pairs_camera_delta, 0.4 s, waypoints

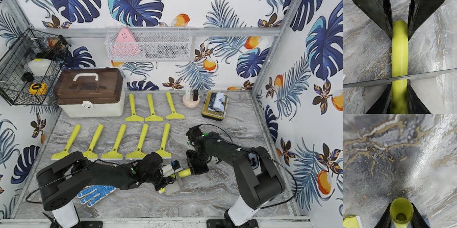R 95 256 897, -19 66 73, 28 75 -60, 27. L 2 281 885, 68 27 69, 30 75 -59, 23. Camera 883, 0 -63 -78

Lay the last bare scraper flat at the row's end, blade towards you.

R: position x=-3 y=-1 z=-2 rotation rx=+0.1 ry=-0.7 rz=+0.5 grip=+23 | L: position x=+0 y=+6 z=+4 rotation rx=-1.0 ry=+0.1 rz=+0.9 grip=-23
